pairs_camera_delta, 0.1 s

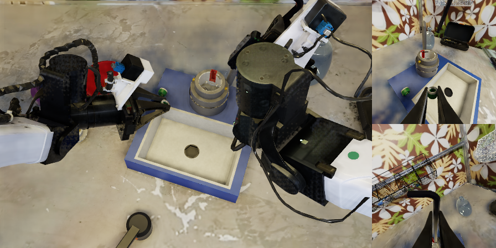R 137 -142 524, 29 -80 52, 87 45 21, 11. L -46 -37 686, 90 -11 41, 35 76 -55, 17. Camera 696, 0 -48 -88

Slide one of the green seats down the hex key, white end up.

R: position x=+0 y=+0 z=+0 grip=-11 | L: position x=+36 y=-30 z=-16 rotation rx=+10.7 ry=+11.9 rz=+6.6 grip=-1
